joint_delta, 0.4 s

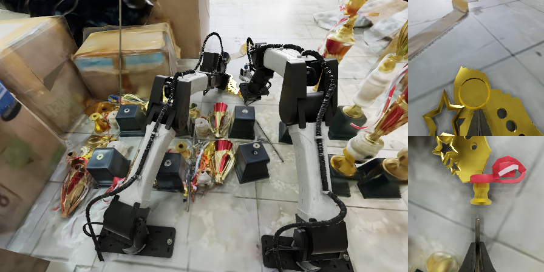R joints 9 144 127 -60 -10 -11, 530 -100 20, 20 20 -96, 36 -92 -12, 5. L joints -15 160 133 -6 11 7, 684 -5 21, 75 -40 -52, -47 -88 0, 0. Camera -83 3 550, 62 9 -78, 9 -100 -4

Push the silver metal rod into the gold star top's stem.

R497503516485498497495 L500513505488502498500
